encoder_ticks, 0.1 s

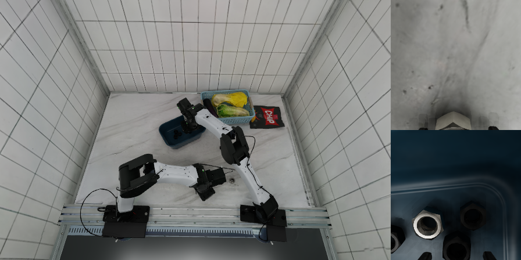R joints 44 147 132 -59 4 13, 448 34 37, 26 12 -96, 42 -91 0, 40. L joints -74 110 67 -39 -2 -19, 106 -44 18, 7 -12 -99, -82 -57 1, 41. Camera -180 -4 992, 55 1 -84, 1 -100 0
2552,3717,3552,1377,2096,2193,40,1209,3299,2812,1600,2020,1836,41

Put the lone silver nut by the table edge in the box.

2525,3597,3490,1297,2075,2102,40,1208,3307,2810,1599,2017,1829,0
